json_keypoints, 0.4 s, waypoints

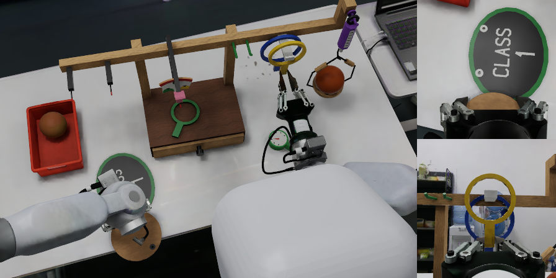R 610 -296 216, 99 -7 10, -7 -100 1, 18. L 420 175 12, 24 5 -97, 23 -97 0, 85. Camera -31 79 1314, 42 -12 -90, -27 -96 0
{"right": {"points": [490.9, -287.8, 204.2, 611.3, -276.9, 215.6, 608.8, -314.4, 215.9]}, "left": {"points": [391.2, 168.5, 128.4, 432.0, 123.7, 12.2, 407.5, 226.2, 11.9]}}

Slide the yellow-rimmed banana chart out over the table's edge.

{"right": {"points": [511.4, -288.5, 195.3, 631.2, -286.8, 206.7, 629.8, -306.8, 206.9]}, "left": {"points": [390.2, 168.1, 127.6, 430.6, 123.5, 11.4, 406.0, 224.8, 10.8]}}
